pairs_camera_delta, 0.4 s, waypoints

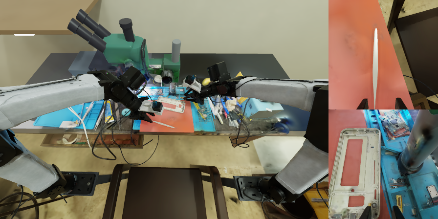R 116 -69 596, -73 15 67, 27 -84 47, 24. L -60 38 512, 54 55 64, -31 84 -45, 31. Camera 541, -1 -48 -87

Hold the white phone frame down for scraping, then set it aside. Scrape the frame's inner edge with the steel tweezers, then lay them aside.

R: position x=+0 y=+0 z=-1 rotation rx=-0.3 ry=+0.4 rz=-0.1 grip=-1 | L: position x=+0 y=+1 z=-1 rotation rx=-1.3 ry=+0.5 rz=+0.0 grip=-1
